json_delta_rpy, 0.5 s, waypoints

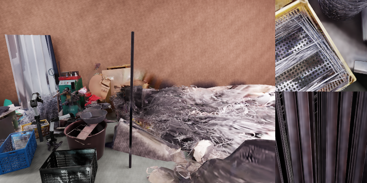R -208 21 39, 2 0 -100, 92 -40 2, 69. L 277 355 694, 47 1 -88, 0 -100 0, 95. Camera -2707 -1062 1608, 95 -19 -24, -19 -98 0

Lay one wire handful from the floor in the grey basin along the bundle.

{"right": {"position": {"x": -0.4, "y": 0.6, "z": 0.0}, "rotation": {"roll": 0.1, "pitch": 0.1, "yaw": -0.1}, "grip": 0.21}}
